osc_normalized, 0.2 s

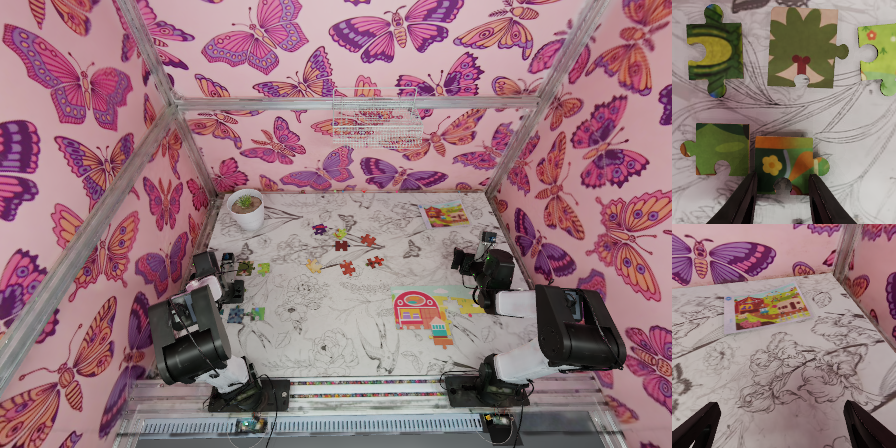R 379 -357 94, 90 -13 -42, -16 -99 -3, 92. L 286 403 22, 41 2 -91, 3 -100 -1, 40. Camera -137 90 879, 63 -1 -77, -2 -100 0

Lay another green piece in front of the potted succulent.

[0.000, 0.000, 0.000, 0.000, 0.000, 0.000, -1.00, -0.005, -0.001, -0.030, -0.007, 0.005, 0.003, 0.19]
